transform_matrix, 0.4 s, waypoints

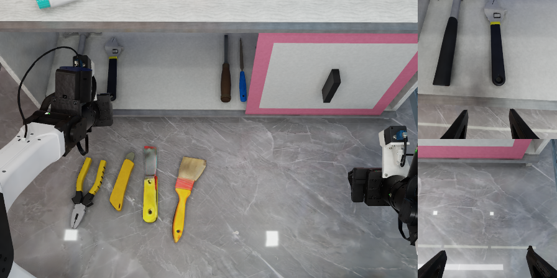R 262 -345 121, 57 0 -82, 0 -100 0, 92. L 442 257 103, 64 3 -77, 4 -100 -1, 48. Camera -1 -9 879, 42 1 -91, 0 -100 -1
right matrix: 0.822 0.004 0.570 0.262 0.003 -1.000 0.002 -0.345 0.570 0.000 -0.822 0.121; gripper: 0.092
left matrix: 0.766 0.045 0.642 0.442 0.031 -0.999 0.033 0.257 0.643 -0.006 -0.766 0.103; gripper: 0.048

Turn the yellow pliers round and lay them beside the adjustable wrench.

right matrix: 0.822 0.004 0.570 0.262 0.003 -1.000 0.002 -0.345 0.570 0.000 -0.822 0.122; gripper: 0.093
left matrix: 0.950 -0.087 0.298 0.355 -0.090 -0.996 -0.006 0.269 0.298 -0.021 -0.954 0.082; gripper: 0.068
